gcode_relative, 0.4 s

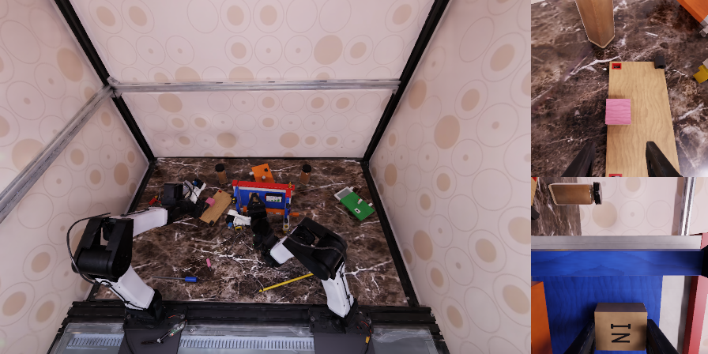R 378 -11 150, 98 18 1, 0 -2 100, 42. L 414 221 65, 62 -33 -71, -47 -88 1, 48. Camera -121 -72 885, 64 2 -77, 2 -100 -1

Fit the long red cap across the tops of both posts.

T1 G91 G1 X0.2 Y-0.8 Z0.1 A-0.3 B0.0 C-0.4 S0.0
T2 G91 G1 X0.3 Y-0.6 Z-0.1 A-0.1 B0.1 C-0.1 S47.7
